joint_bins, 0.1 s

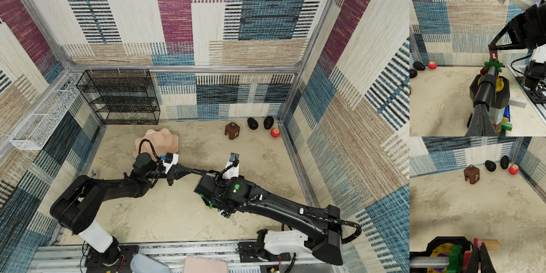R joints 64 67 63 -68 58 71, 228 -175 241, 82 -23 -52, -28 -96 -2, 4. L joints -30 96 39 57 61 1, 266 -14 198, 0 -100 0, -100 0 0, 0. Camera -132 -73 893, 64 -1 -77, -3 -100 -1

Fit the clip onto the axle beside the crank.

128 128 128 128 128 128 0 128 128 128 128 128 128 0
